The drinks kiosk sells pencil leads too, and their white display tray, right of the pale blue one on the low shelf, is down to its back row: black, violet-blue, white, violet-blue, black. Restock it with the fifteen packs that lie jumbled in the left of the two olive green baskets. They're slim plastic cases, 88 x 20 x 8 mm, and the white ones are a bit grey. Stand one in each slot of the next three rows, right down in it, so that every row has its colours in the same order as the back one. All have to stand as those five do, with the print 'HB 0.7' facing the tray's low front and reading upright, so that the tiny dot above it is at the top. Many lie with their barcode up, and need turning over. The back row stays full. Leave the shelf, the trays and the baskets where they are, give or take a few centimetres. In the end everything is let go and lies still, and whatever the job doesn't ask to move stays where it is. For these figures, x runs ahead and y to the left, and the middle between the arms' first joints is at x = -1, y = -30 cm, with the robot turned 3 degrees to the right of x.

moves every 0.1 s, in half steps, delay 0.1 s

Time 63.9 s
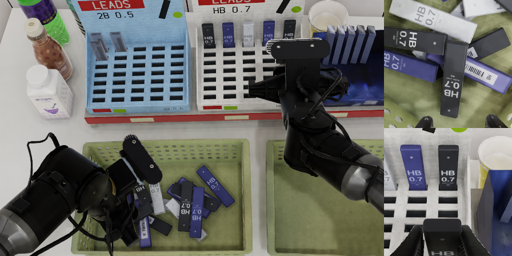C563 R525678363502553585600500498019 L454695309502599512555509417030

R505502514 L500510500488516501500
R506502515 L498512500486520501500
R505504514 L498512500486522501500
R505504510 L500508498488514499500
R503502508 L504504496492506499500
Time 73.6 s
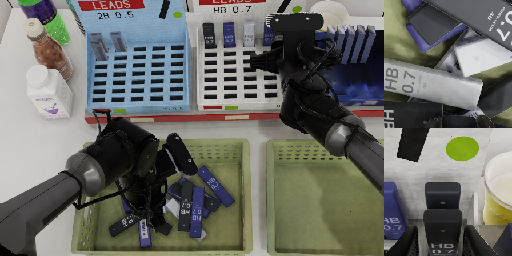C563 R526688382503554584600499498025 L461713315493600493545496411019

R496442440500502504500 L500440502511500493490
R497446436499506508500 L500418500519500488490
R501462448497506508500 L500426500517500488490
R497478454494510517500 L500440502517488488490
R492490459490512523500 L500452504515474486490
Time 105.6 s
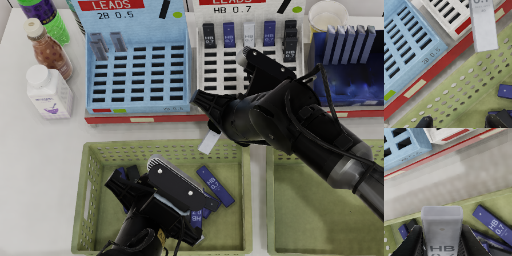C563 R496676337467585542583547471019 L475676315511562577577544453030

R529488549535502468500 L462514486474472483500
R533490549535504468490 L466512485474474481500
R536494551535504468490 L470510485474474479500
R535498549537504468504 L474508483474476479500
R533504547535504466500 L478508482474476479500
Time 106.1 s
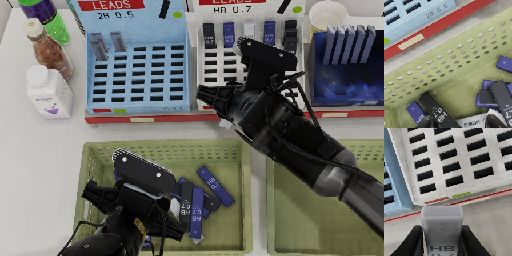C563 R503674347486578561593532480019 L467678313507574567590525463030

R531508545535502466490 L482506480475478476500
R529510543535500466490 L486504479475478474500
R520512540537496468504 L490502479477478474500
R514512537537492470500 L494500479477478474500
R500514536535486470490 L498496478477478472500
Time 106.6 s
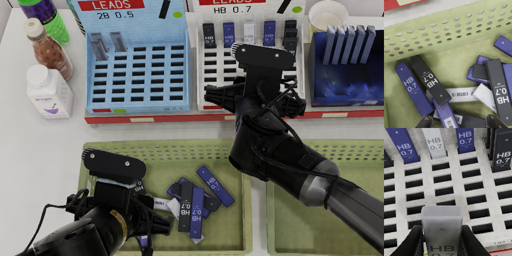C563 R509677355503562578598513486019 L463680309509583555597505477030

R492514535531482473490 L500492480479480472500
R491510525522486482504 L502494484486486479500
R492506523513492491500 L505494487490492485500
R499502524508498495490 L505494491493494487500
R503502524 L505492493493494489500
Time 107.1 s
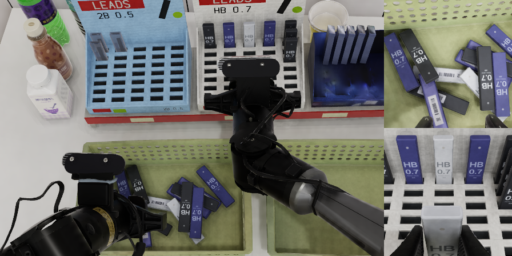C563 R508681361503548587600500497019 L462679306515587547599489489030

R503498524504500500504 L508492495493494489500
R505496524 L508492495495496490500
R505496524504500500490 L506492495495496490500
R505496524 L506492495495496490500
R506496521504500498504 L506494497497498492500
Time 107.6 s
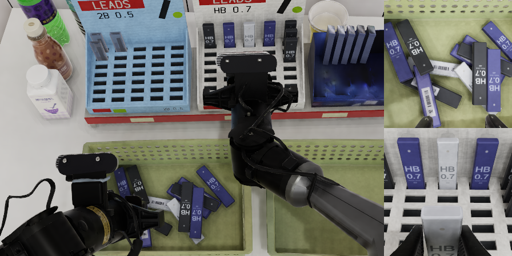C563 R507682364502548588600500498019 L462679304518588544598483494030

R506494515 L506494497497500494500
R505492510502502500490 L506494499
R505490508 L508494499
R505490506502502500504 L508494501
R506496503 L506496501
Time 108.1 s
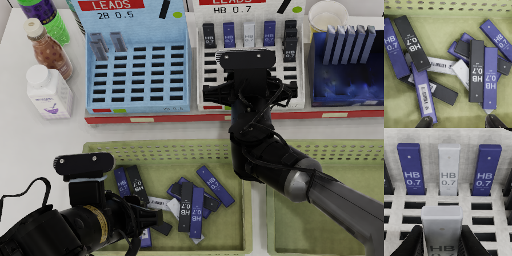C563 R507682366502547588600499498019 L462678304520588543598480495030

R504498502502502500490 L504498500
hold
R502500502500500500504
hold
R500500500500500500490
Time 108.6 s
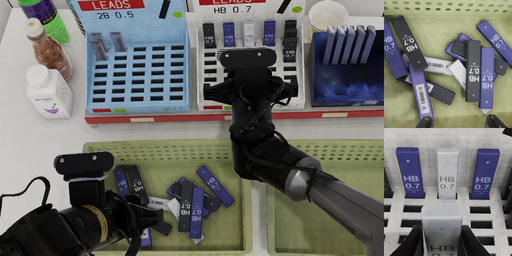C563 R508682367502547588600499498019 L463678304521588543598480495030

hold
R500500498500500500504
R501500528498502500500 L500520502490496505500
R504498558498504500490 L500538502481494510500
R506500560 L500538502481494510500
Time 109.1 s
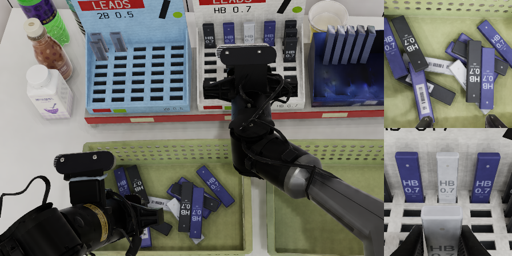C563 R507681369502546589600500497019 L463678304520589542598480496030

R508502557498502500504 L498546498475492513500
R504502558 L495554494469492515500
R501502550498500500490 L491560493463490516500
R500504540 L491562489461488516500
R500504520498498500504 L491542489471492511500
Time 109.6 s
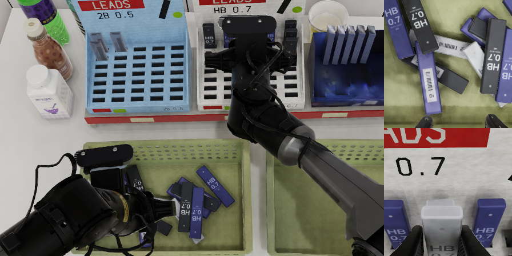C563 R509682382504547588600500495019 L463689305510596525599488505030

R499504510 L491536489475492511500
R498502504498500500490 L491534489475494509500
R496502504 L491536489475492509500
R498502502500500500504 L491526489481494508500
L491522489483496508500
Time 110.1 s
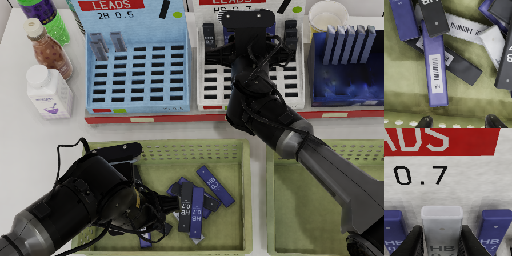C563 R509683384504548588600499496019 L463696305505599510599494511030

R500502500500500500490 L491520489483496506500
L491520489483496506500
R500502500500500500504 L493520487483496506500
R502504500 L493520487483496506500
R500504500500500500490 L491518487485496506500
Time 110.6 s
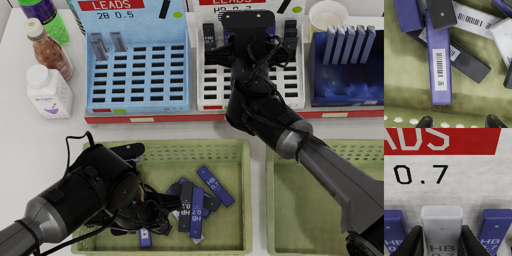C563 R509683384504548588600499496019 L463700304503600501599497514030

L493512489488498505500
L493506489492498505500
R500502500500500500504 L493504491494498505500
L493502491494498503500
R500500500500500500490 L493502491494500503500
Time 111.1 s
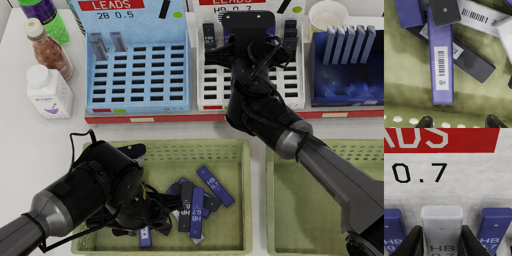C563 R509683384504548588600499495019 L463701304502600498599498516030

L493502491494500505500
L493502491494500505500
L495502494
hold
R500500500500498500504
